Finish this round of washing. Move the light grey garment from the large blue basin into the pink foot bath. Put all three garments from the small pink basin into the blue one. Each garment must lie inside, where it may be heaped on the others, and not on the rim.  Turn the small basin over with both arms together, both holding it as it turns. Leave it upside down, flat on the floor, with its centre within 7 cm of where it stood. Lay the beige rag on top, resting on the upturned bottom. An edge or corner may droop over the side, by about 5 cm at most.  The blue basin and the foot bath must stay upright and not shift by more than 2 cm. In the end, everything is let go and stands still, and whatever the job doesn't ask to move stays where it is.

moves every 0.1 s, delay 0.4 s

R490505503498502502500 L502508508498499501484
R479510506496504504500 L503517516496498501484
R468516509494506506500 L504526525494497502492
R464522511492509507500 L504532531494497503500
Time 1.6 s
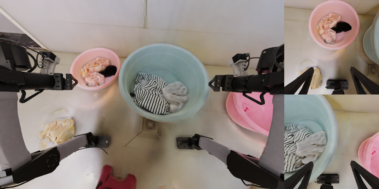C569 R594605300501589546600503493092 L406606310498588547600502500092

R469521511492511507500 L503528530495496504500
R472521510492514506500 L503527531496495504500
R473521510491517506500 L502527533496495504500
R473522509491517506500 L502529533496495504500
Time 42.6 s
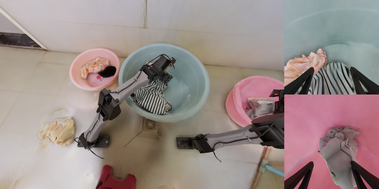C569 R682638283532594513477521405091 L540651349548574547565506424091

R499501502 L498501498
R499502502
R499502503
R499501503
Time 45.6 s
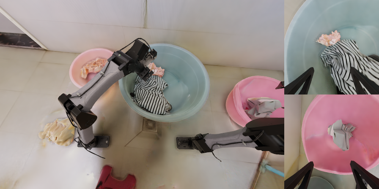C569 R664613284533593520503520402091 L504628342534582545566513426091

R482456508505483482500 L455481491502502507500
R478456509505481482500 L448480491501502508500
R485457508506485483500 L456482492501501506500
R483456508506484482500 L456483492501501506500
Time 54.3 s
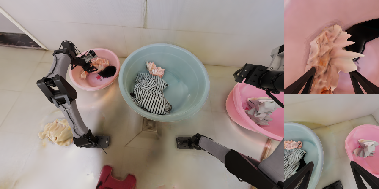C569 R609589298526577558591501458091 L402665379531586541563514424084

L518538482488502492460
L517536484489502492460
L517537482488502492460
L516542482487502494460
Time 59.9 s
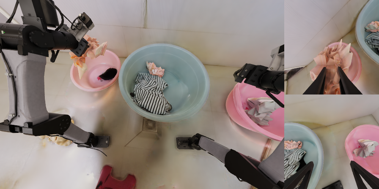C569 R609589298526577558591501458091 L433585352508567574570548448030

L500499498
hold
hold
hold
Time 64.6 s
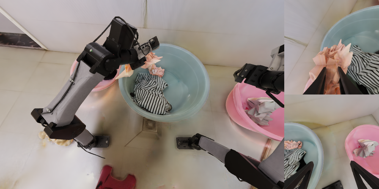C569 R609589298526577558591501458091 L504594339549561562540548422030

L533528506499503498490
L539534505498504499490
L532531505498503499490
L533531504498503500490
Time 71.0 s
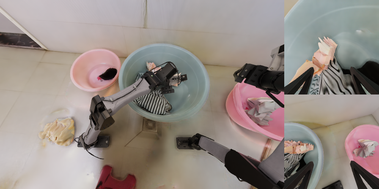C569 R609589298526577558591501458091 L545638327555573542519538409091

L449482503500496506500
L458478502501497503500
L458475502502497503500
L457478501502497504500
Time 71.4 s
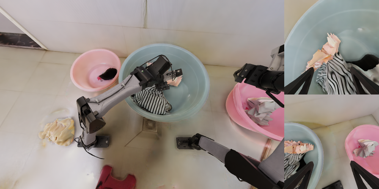C569 R609589298526577558591501458091 L534631328552574543522537410091

L450482502501497505500
L458484502501497505500
L457483502501497505500
L457483500501498505500
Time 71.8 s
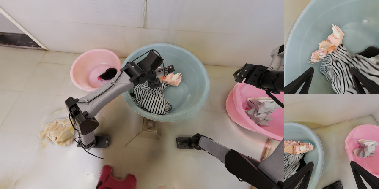C569 R609589298526577558591501458091 L523628331547576545525537411091

L450481501501497506500
L457482500501497504500
L457482499501498504500
L456484498500498505500
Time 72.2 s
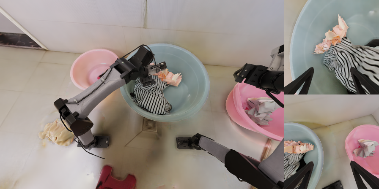C569 R609589298526577558591501458091 L512626333541579546528537411091

L450485499499497506500
L459486498500498505500
L460483497500498505500
L459480497501499505500
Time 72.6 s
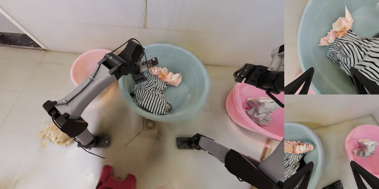C569 R609589298526577558591501458091 L500622336536580548531538413091

L452476500501498505500
L460474500503498503500
L462476500503499502500
L461481500502499503500
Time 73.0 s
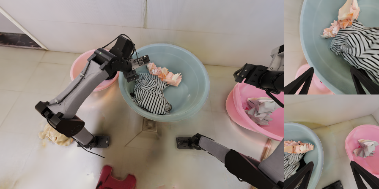C569 R609589298526577558591501458091 L488622338529584546532537413091

L456484504501499504500
L463485503501499503500
L467490505501499503500
L469500506499500504500
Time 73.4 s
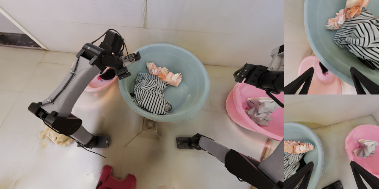C569 R609589298526577558591501458091 L476620341523586546535537414091

L465506511498500504500
L470505510498500504500
L472512513497500504500
L475518514496500504500
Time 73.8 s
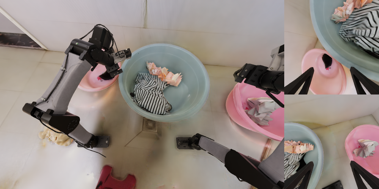C569 R609589298526577558591501458091 L464619345518586547537538415091

L471523517496500504500
L475517514497500504500
L475516515498500504500
L476516517498500504500
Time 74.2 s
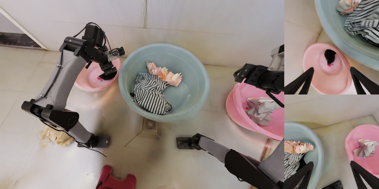C569 R609589298526577558591501458091 L454621349514588546539538416091

L470519522498500504500
L474515518499500503500
L474518516498500504500
L476518516498501504500
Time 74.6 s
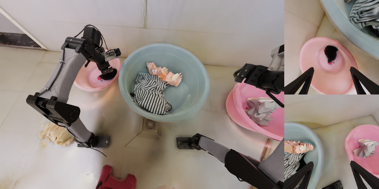C569 R609589298526577558591501458091 L446629354510591541540534415091

L472523519498501504500
L475519515498501504500
L474521512497501504500
L478518512498502504500
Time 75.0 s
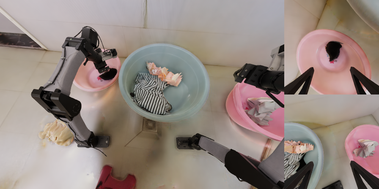C569 R609589298526577558591501458091 L438635359506592538541532415091

L478519512498503504500
L478519510498502504500
L482514508499502503500
L485510507500502503500
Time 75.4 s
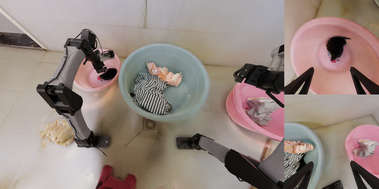C569 R609589298526577558591501458091 L431643363503594533541529414091

L488508507500503503500
L488509507500503503500
L488510506499502503500
L488509505499502503500
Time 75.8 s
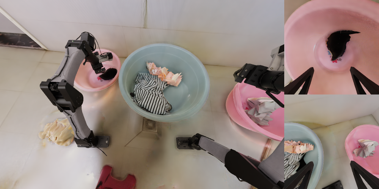C569 R609589298526577558591501458091 L426649364502596529541526412091

L488508505500502503500
L488508503499502503500
L489507503500501503500
L491506503
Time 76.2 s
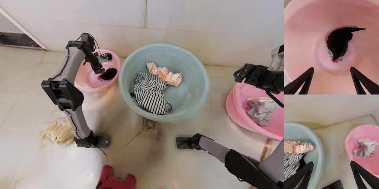C569 R609589298526577558591501458091 L424652366501596528539525411091

L492504502
L493504502
L493504501
L493505501
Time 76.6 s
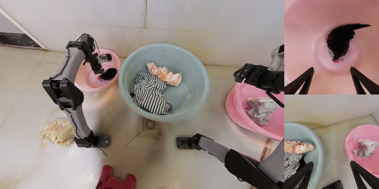C569 R609589298526577558591501458091 L422654366501596528538525411091

L493505501
L494505500
L497505499
L499504498
L500503498
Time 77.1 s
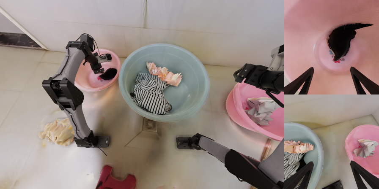C569 R609589298526577558591501458091 L422654367500596529538526411091

L501502498
L501501498
L501501498
hold
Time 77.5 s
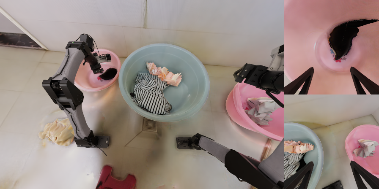C569 R609589298526577558591501458091 L420654367499596529537527411091

hold
hold
hold
L502506499497500496500
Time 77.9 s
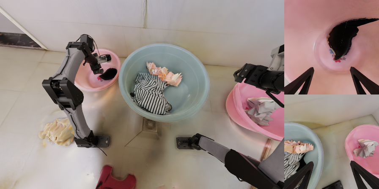C569 R609589298526577558591501458091 L420655367499596528537526411091

L504512499496500492500
L507522499492500486500
L509526499491500481500
L512528500491500477500
L516529497490500476500
L520527498493501480500
L522525499496502485500
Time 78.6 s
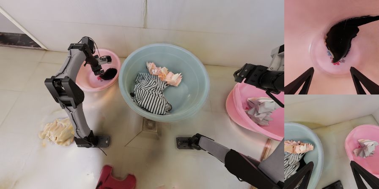C569 R609589298526577558591501458091 L420661367504597523539520410091

L520517500498502490500
L517515501500502493500
L513515501500501494500
L512516499500501495500
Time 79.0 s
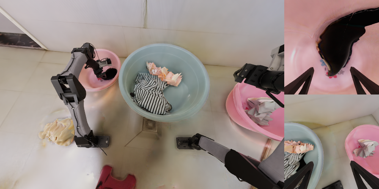C569 R609589298526577558591501458091 L422674367520597514543504410091

L512515499500501495500
L512515499501501495500
L512508501501501495500
L511506500501501496500
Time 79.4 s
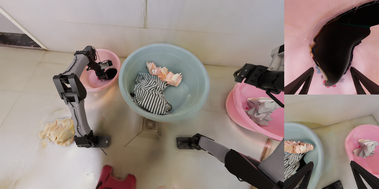C569 R609589298526577558591501458091 L423679366523597513542502409091

L511506498499501496460
L511506497499501496460
L510505496498500496460
L510505496498501497460
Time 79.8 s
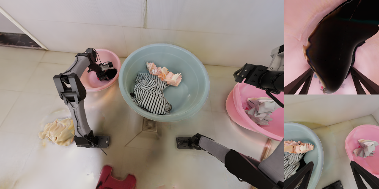C569 R609589298526577558591501458091 L423682366524596513542502409091

L510505496498500497460
L510505496498501497460
L509505496498500497490
L510505496498501497490
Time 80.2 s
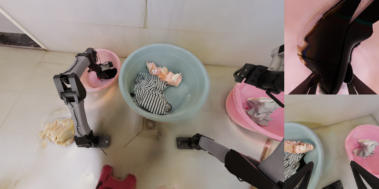C569 R609589298526577558591501458091 L424682366524596514542503409061

L508493497499501497490
L507480497500501497490
L506459497503500497490
L505438497505500498490
L506416493509500501490
L506420495510500501490
L507409494515499504490
L511412485517497508490
L514415475517496512490
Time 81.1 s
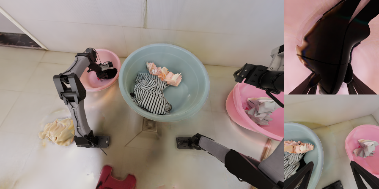C569 R609589298526577558591501458091 L424680365524596513542502409061

L512433482515496509490
L511429490519493508490
L508428491521490507490
L510420487521487504490
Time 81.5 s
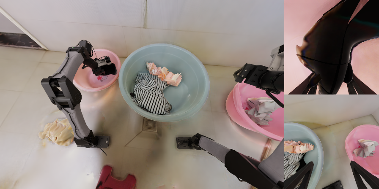C569 R609589298526577558591501458091 L425660361519596522542513410061

L509429494519490502490
L510424495519489498490
L508425494517486495490
L511415492517485492490
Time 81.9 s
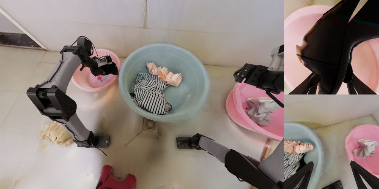C569 R609589298526577558591501458091 L429645355509594532543525413060

L510422493516488493490
L509424490516490492490
L506433487513490493490
L504445489511492494490
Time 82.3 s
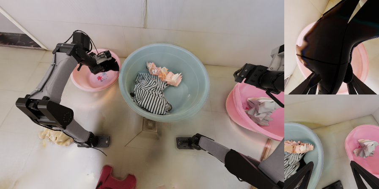C569 R609589298526577558591501458091 L432632353506590543550534421060

L503453492510494496490
L501462493509496497490
L501464494509497498490
L501464496510497498490
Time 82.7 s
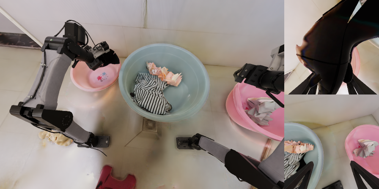C569 R609589298526577558591501458091 L435618352507586550559537428060

L501464497510498498490
L501467497510498499490
L501475497508499499490
L500488498504499500490
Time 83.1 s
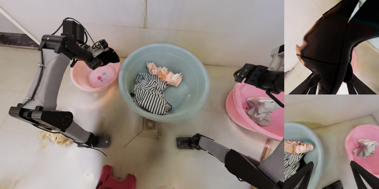C569 R609589298526577558591501458091 L435616351507586550561536430060

L500499502
L500504504
L500505504
L501505504
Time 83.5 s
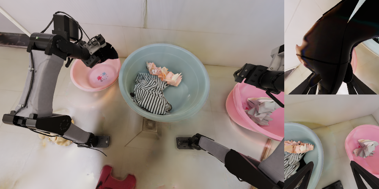C569 R609589298526577558591501458091 L436607349507582557563541434060

L501505504
L501505504
L501505504
L501504504
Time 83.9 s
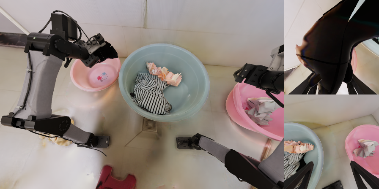C569 R609589298526577558591501458091 L435606349507581558563542435060

L501504504
L501503503
L500500502
L500498501
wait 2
L513496499500500497490
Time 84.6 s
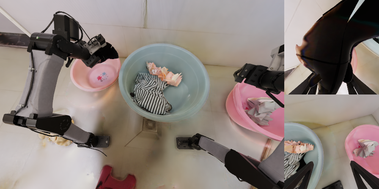C569 R609589298526577558591501458091 L436608350507582557563541434060

L526494497499500494490
L539492496498499492490
L544494492496498490490
L543498489493497490490
L526504488492496493490
L525506488492495493490
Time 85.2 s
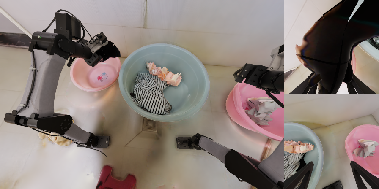C569 R609589298526577558591501458091 L441605351509580559564541435060

L528507487492495492490
L538505487493496490490
L530504489494497493490
L529507490493496492490
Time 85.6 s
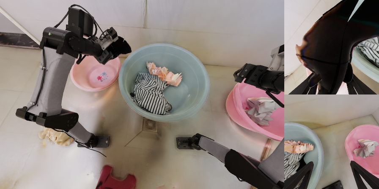C569 R609589298526577558591501458091 L455602350517579559567535435060

L530508491493495491490
L537511490493495490490
L530509492494497492490
L530512496495496492490
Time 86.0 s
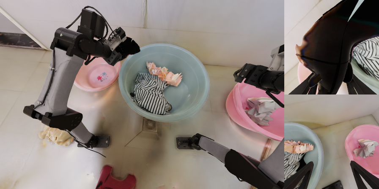C569 R609589298526577558591501458091 L466602348523579557571527435060

L531517500495494492490
L537521501495493491490
L531521500495495493490
L527529502493494495490
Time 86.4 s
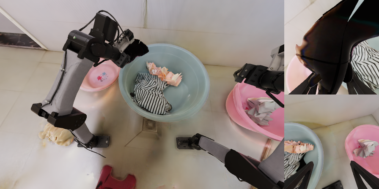C569 R609589298526577558591501458091 L477604345527580554574519435060

L524534505492492496490
L527540505491492496490
L522535503492494497490
L520537502491493498490
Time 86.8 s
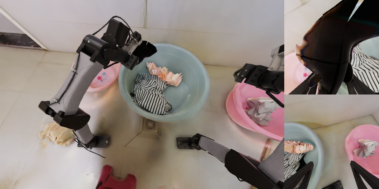C569 R609589298526577558591501458091 L488608344532579552577510438060

L519537504491492497490
L522542504490492497490
L518536502492494498490
L516538501491493499490
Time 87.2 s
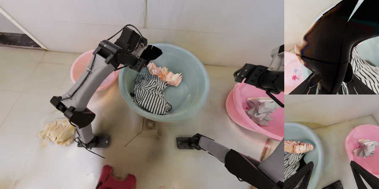C569 R609589298526577558591501458091 L496617345532581548581503441060

L515540501490491499490
L517546502489490499490
L513538501491492499490
L512534500492492499490
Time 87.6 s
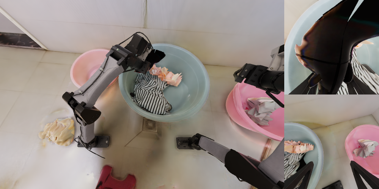C569 R609589298526577558591501458091 L502627346531584544585496447060

L510528501493491498490
L510531501492491499490
L509533500492492500490
L506524499493494500490
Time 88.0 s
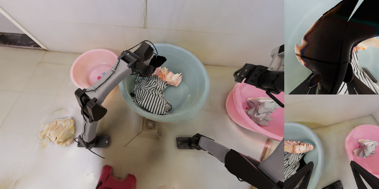C569 R609589298526577558591501458091 L507640346528588538589491454060

L503517498495495500490
L503511499496496499490
L502512499496496500490
L503514499496497500490
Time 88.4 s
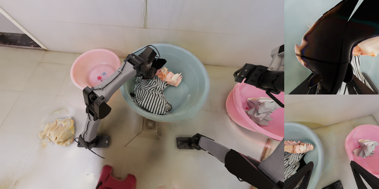C569 R609589298526577558591501458091 L510649346526590534592488462060

L502515498496497501490
L502514497496498501490
L502513498496498501490
L502512498496498501490
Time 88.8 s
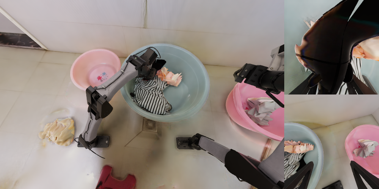C569 R609589298526577558591501458091 L511652346525591533593486467060

L500512497496499501533
L499511495496499502533
L498510494496500502527
L497510493496500502500
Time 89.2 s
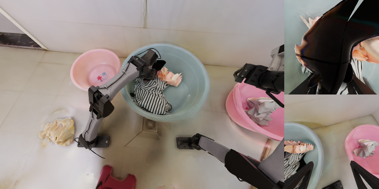C569 R609589298526577558591501458091 L511654347525591532594485470060

L497511493496500503500
L497511493496500503500
L497511494496501503500
L496509494496501502500
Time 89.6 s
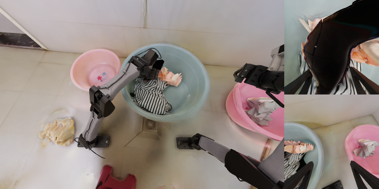C569 R609589298526577558591501458091 L512654348525591533594484471092

L495506495497500502500
L496502496
L496502496
L497502497
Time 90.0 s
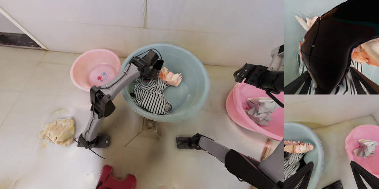C569 R609589298526577558591501458091 L512656347525591532594484471092

L498501498
L498501498
L498501499
hold
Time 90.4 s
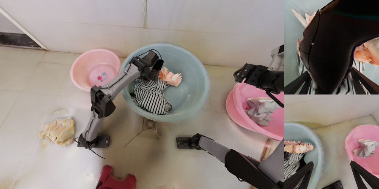C569 R609589298526577558591501458091 L512657346524592530595485471092

L499498500
L499497500
L499497500
L499497500
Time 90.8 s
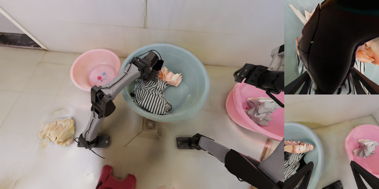C569 R609589298526577558591501458091 L512658346523593530595485472092

L499497500
L499497500
L500497500
L500497500
L500497500
L500497500
L500497500
L500497500
L500497499
L500497500
L500497500
L500497500
L500497500
